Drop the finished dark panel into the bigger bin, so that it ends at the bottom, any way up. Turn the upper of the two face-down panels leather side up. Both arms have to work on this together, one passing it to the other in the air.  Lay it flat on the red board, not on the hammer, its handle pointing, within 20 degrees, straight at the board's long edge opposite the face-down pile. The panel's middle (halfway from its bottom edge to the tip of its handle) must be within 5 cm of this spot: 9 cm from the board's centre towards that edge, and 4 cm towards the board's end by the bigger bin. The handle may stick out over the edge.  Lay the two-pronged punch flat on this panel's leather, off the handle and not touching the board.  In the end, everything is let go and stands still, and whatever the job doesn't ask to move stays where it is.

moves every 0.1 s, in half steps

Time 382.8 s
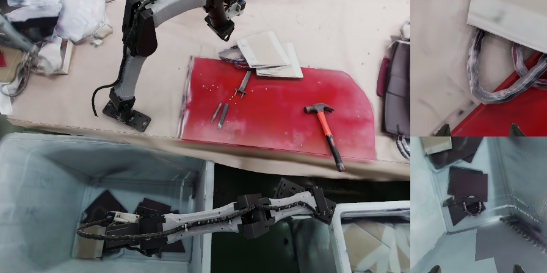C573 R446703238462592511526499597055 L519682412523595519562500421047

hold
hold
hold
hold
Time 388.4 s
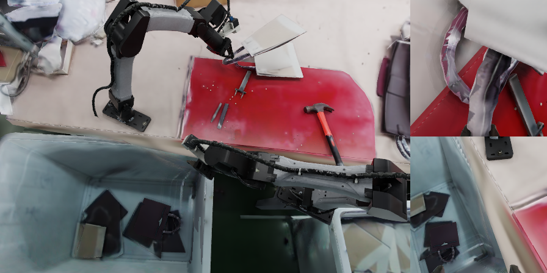C573 R493676291430562535549506587050 L529695397569572493550445433014

R581430600513500548500 L573374449479506410490
R580434598513498548500 L572370447480506408490
R583440595515496549500 L569364443480508408490
R582442592517496550500 L567358438480510407490
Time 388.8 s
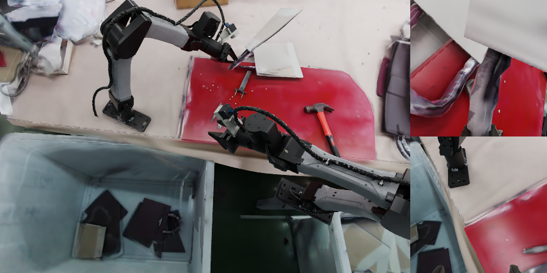C573 R510670312424546545556513582050 L535693389587548485534423446014

R581446589520494548500 L563352443484510408490
R580446587520492548500 L557356447487508411490
R580446587522492549500 L544380459492508426490
R578454586524490550500 L529402468495506442490
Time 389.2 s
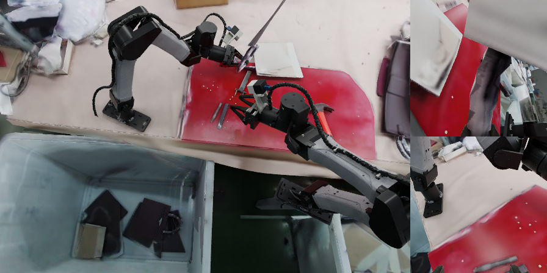C573 R527665333421527555560521577050 L542683382597518481508411456014

R579462584522490547500 L515414482502506456490
R581460585522492547500 L508422490507504466490
R575450576525492546500 L505434493508504473490
R571442572526492544500 L503446493509504478490
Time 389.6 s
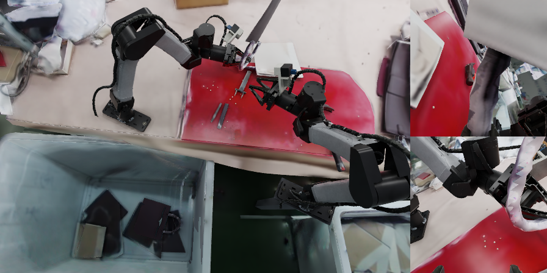C573 R544668351421510560560531574050 L543679381598509481500409458014

R550434549527492536500 L503454493510504480490
R532432529526490527500 L503458493509504482490
R509442499523488518500 L503464493510504487490
R498458489517490511500 L502470494507502488490
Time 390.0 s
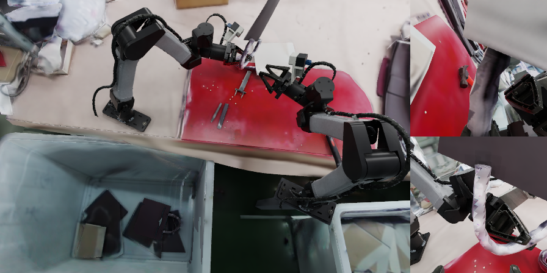C573 R550662359420494560556533576050 L544676380598504480495410456014

R495476485511492504500 L501478496505502491490
R498484489507494503500 L501482498504500495490
R498490489504494501500 L500490500
R497492490504494501500 L502494501
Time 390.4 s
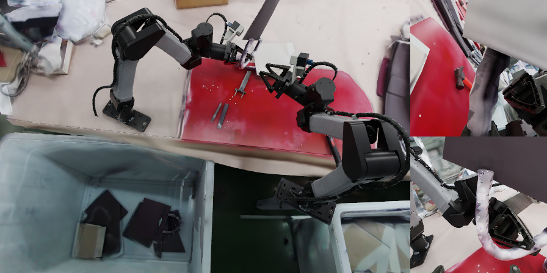C573 R549660358419492559554531578050 L544674380598502479492411455014

R499494491 L502494501
R500496494 L501494503
L501494503
L499494502
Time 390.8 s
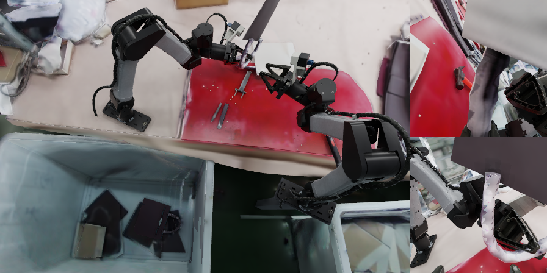C573 R549659357418490557552530580050 L544674380598502479492411455014

L499494502
L499494502
R500504500 L499494502
R502504501 L499496502
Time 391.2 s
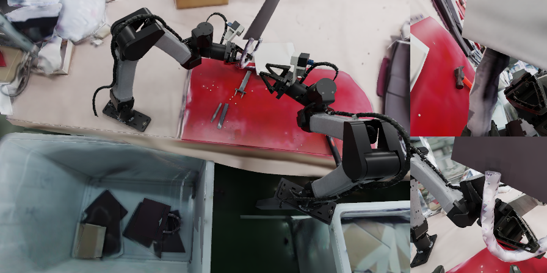C573 R549659357418490557552530580050 L544674380598502479492411455014

L499496502
L502498501
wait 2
R489502511498502499500
R478502524496504499500
R459502544494506498500
R446500561493506497500
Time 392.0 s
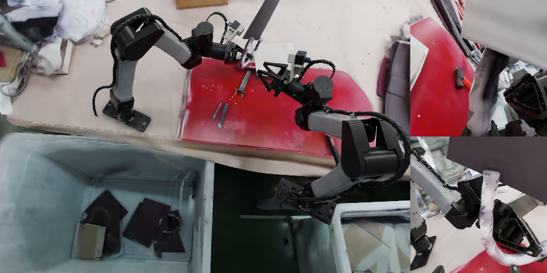C573 R546658360418491557552532579050 L544673380598502479492411454014

R448500563493508495500
R469504548493508495500
R474508539495508496500
R475508536497506497500
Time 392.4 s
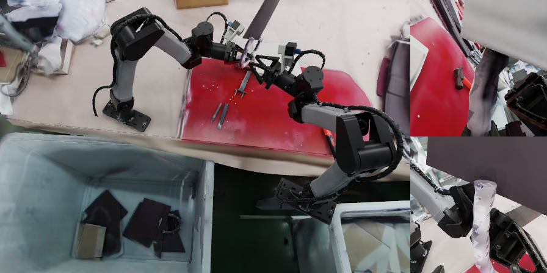C573 R540658366419493559553533578050 L544673380598502479492411454014

R469504535499504497500
R471500530
R477498525
R480498524
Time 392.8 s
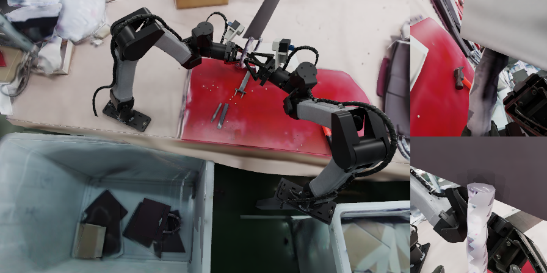C573 R536658369419494559554534577050 L544673380598502479492411454014

R484500519
R484500519
R482498519
R479498520
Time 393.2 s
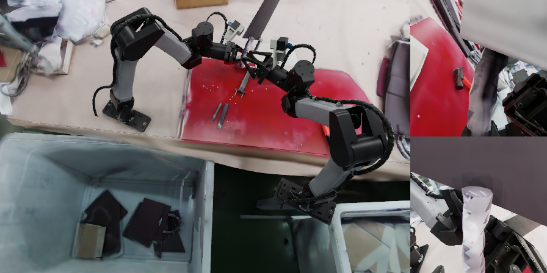C573 R535658371420494559554534577050 L544673380598502479492411454014

R483498517
R487500512
R491500512
R492500510
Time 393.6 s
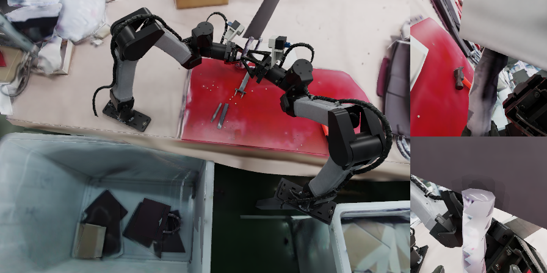C573 R534658371420494559554534577050 L544673380598502479492411454014

R492500510
R490498509
R493500508
R496500505
